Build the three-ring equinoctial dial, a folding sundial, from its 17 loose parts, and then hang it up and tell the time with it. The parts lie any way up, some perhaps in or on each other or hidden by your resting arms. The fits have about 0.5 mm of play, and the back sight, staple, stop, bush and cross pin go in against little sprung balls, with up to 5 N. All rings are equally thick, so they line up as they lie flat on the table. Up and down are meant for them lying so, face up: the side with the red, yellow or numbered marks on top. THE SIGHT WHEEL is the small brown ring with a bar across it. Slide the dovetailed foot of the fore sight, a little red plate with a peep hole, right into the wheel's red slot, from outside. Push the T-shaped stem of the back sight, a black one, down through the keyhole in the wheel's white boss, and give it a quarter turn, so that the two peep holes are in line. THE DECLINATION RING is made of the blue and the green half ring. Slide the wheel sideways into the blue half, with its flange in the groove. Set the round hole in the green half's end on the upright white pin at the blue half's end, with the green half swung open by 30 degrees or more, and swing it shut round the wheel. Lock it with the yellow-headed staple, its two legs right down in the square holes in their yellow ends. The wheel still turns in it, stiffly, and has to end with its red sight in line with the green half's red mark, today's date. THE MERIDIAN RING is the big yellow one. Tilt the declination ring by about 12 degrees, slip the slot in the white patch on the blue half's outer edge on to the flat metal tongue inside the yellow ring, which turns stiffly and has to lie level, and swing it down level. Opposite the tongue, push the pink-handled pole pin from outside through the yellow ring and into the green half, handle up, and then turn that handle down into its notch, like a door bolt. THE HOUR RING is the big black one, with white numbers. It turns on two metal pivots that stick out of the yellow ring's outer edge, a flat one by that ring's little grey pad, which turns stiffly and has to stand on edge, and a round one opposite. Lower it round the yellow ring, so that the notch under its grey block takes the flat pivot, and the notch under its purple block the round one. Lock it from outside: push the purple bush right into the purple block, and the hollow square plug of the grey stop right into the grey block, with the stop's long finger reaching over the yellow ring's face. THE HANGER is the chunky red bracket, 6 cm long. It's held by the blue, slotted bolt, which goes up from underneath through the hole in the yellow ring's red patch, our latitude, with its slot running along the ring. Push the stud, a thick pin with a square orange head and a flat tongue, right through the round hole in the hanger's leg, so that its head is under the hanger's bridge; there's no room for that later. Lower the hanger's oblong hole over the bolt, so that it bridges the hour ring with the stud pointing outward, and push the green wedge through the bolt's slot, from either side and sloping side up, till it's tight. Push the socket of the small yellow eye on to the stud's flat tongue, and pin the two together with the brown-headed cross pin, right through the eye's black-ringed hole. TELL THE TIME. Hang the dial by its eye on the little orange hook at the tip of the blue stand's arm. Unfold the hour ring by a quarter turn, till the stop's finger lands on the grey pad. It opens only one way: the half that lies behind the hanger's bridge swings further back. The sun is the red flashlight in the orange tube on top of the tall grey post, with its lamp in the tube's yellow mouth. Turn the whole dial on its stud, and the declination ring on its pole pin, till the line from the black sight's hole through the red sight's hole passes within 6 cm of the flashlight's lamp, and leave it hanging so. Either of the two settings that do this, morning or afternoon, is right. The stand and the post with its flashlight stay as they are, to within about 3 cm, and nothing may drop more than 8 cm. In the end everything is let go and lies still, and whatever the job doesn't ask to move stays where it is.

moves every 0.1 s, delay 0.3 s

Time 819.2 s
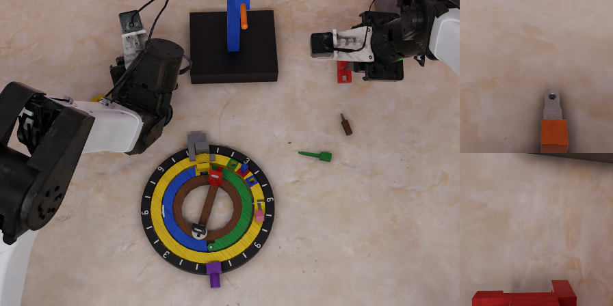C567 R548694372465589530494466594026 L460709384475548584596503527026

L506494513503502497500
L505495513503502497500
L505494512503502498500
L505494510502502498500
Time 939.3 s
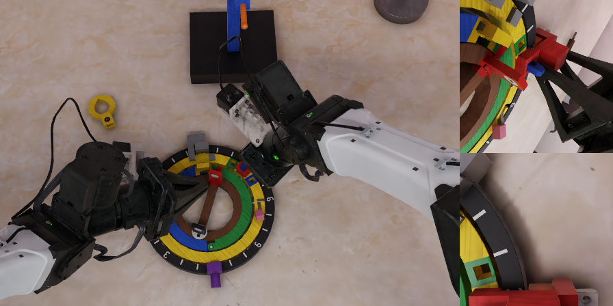C567 R512703332474594523568501573036 L492689315578549539527418550000

R501490499 L497505507515520514500
R504485498500500500500 L496507506515521514500
R505477496500499501500 L496507505515521514500
R505467496501498502500 L496506505515522513500
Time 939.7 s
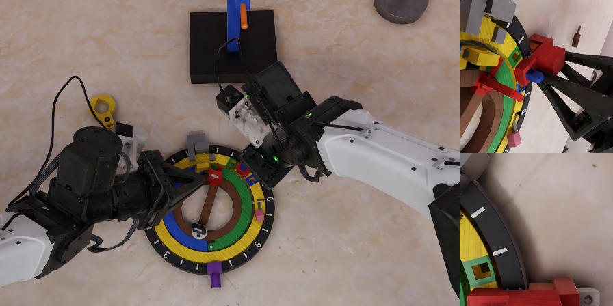C567 R512703331474594523568501573034 L490690317577553535543416531000

R508461499504496506500 L497505505516523512500
R511460501507493509500 L496506505516523511500
R520473501508489513500 L496506505516523510500
R528488499507486515500 L496506504516523509500
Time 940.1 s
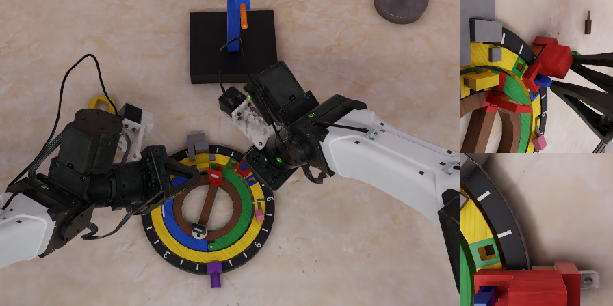C567 R513700329475594522567501574034 L489691319577558528558419509000

R530498499508483517500 L496504505516524508500
R528498502510481520500 L496504505516524507500
R524494504513479522500 L496504506516524506500
R523491505515478523500 L496504504516524506500
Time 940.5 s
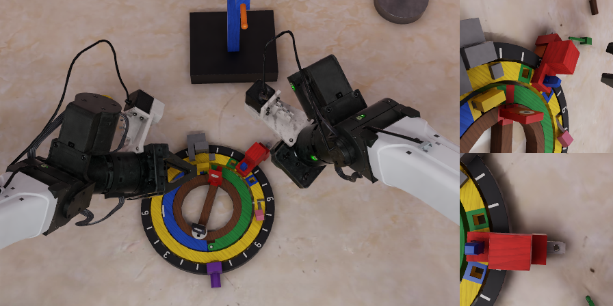C567 R522695329465590525563503578034 L487692321576561522564425484000

R522490504516477523500 L496504504516525505500
R522490501516476523500 L497504504516525504500
R522492499515476523492 L496504504516525502500
R523497496513477523492 L496505503516524501500
